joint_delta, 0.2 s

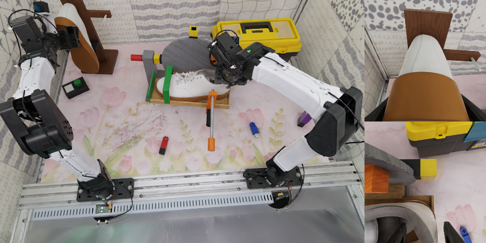R joints 36 84 78 -59 25 40, 319 -162 208, 55 -11 -83, -18 -98 1, 50. L joints 19 95 80 -4 23 6, 506 408 296, 95 -10 -31, -9 -99 5, 78. Camera -192 26 833, 48 -2 -88, -7 -100 -2

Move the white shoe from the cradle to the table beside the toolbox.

R496498496505498497499 L500506504490498501459
